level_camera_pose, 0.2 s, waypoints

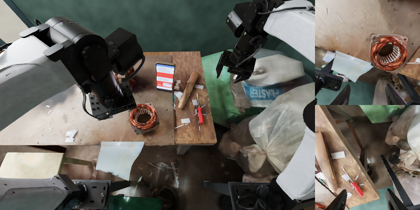R 248 440 329, 1 100 -1, 90 -1 -43, 61. L -126 382 172, -4 100 3, 93 2 36, 56. Camera 563, -3 90 44, 100 4 0
R562610332501600499590499457061 L469596293496600503593502536056

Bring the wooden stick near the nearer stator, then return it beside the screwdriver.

R562610332501600499590499457062 L469596292498600503594501534056
